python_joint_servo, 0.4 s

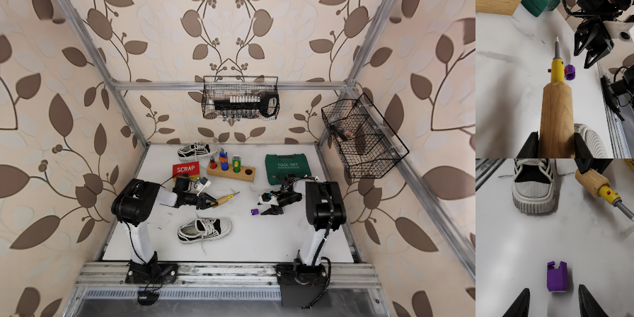R joints 1 109 56 -48 -55 -105, 267 -159 55, -12 83 -55, 98 17 4, 47. L joints -14 114 43 18 68 3, 299 68 55, -1 -96 -29, -68 -21 71, 30. Camera -123 -57 912, 63 1 -77, 1 -100 -1
right.servo_j([0.016, 1.897, 0.979, -0.835, -0.963, -1.841])
right.gripper.move(0.047)
left.servo_j([-0.252, 1.984, 0.755, 0.309, 1.188, 0.055])
left.gripper.move(0.030)

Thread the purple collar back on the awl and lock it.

right.servo_j([0.085, 1.996, 0.937, -0.617, -0.971, -1.734])
left.gripper.move(0.000)
